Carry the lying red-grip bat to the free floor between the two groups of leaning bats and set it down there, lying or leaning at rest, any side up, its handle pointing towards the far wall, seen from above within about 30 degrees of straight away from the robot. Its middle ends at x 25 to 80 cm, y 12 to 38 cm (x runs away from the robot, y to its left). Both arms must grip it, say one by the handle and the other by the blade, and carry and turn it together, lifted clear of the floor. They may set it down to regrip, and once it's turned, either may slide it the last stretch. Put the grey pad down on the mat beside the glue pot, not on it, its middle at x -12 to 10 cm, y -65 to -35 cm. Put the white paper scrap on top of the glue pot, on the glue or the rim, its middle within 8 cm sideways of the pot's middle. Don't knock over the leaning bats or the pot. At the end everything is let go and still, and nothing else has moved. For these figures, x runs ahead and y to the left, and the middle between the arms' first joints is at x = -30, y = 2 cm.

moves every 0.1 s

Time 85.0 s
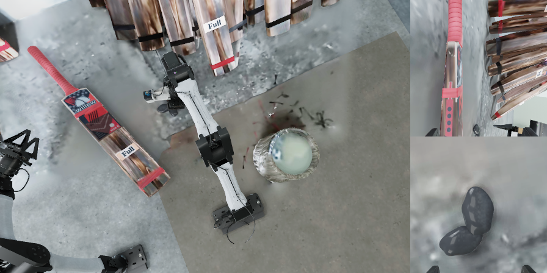C580 R466718326465594496480496598063 L348695288528532591522406526065

R496495499
R498496500
R500496501
R500496501
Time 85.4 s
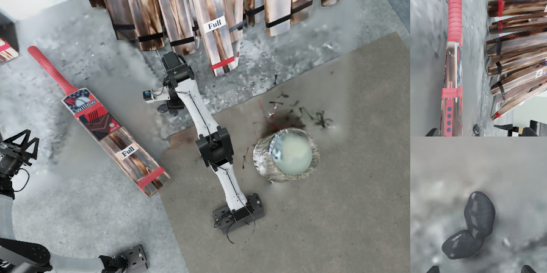C580 R465717326463593495480497598063 L348695288528532591522406526065

R500497501
R500498501
R501498501
R501498501
R501498501
R500498501
R500498501
R501498501
hold
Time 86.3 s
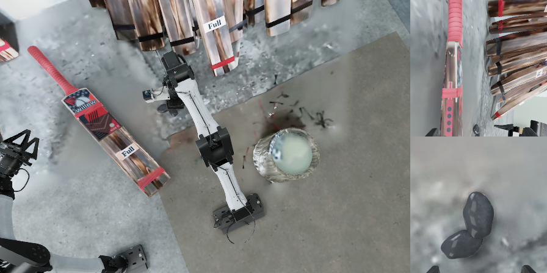C580 R465717326463593496480497598063 L348695288528532591522406526065

hold
R493507499
R486515499
R479527499500501499500
R472538497498502498500
R475540496497502498500
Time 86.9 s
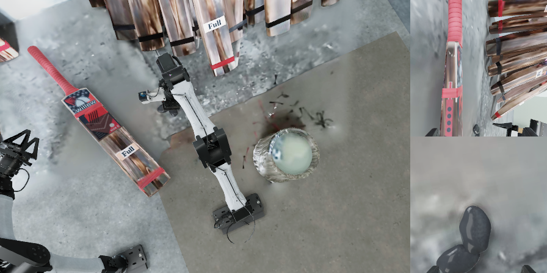C580 R459719325462593497479495598063 L348695288528532591522406526065

R484547497495502496500
R492550500495503495500
R498546501496503496500
R499540501497502497500
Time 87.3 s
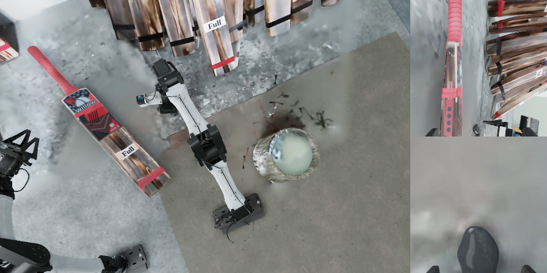C580 R456728325464593494480498598063 L348695288528532591522406526065

R499530500498501498500
R499524500498501498500
R500523499497501497495
R500523497497501497495
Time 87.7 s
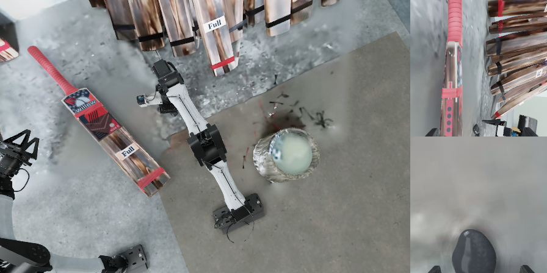C580 R456729325464593495481498598060 L348695288528532591522406526065

R500523498497501497492
R500521498497501498492
R500519497497501498492
R500513497498500498492
